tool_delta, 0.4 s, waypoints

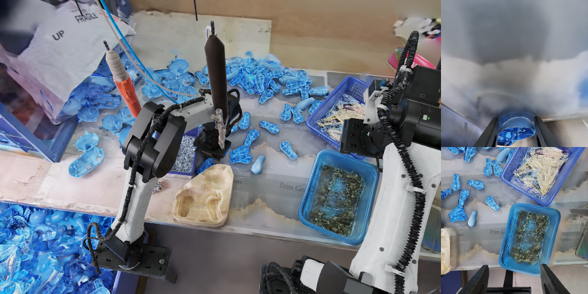R 287 541 312, 7 90 43, 98 1 -18, 55. L -44 836 416, -10 97 -22, 90 0 -43, 38. Camera 851, -1 87 49, 100 2 0

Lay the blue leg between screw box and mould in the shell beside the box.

R545505595488494548473 L499508432501501500487
